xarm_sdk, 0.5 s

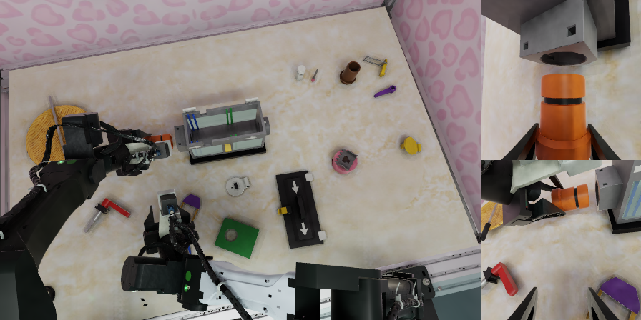R 276 153 66, 85 17 -50, 3 -96 -28, 48. L 440 169 53, 40 -51 -76, -88 3 -48, 46. Camera 156 3 767, 27 -6 -96, -21 -98 0
right.set_servo_cartesian([275.7, 152.5, 66.4, -150.8, -54.9, -22.9])
right.set_gripper_position(439)
left.set_servo_cartesian([440.2, 168.7, 52.8, -147.7, -25.6, -107.5])
left.set_gripper_position(422)

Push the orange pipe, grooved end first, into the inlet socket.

right.set_servo_cartesian([275.7, 152.5, 66.4, -150.7, -54.9, -23.0])
right.set_gripper_position(425)
left.set_servo_cartesian([437.6, 156.0, 54.8, -147.7, -25.5, -107.0])
left.set_gripper_position(317)
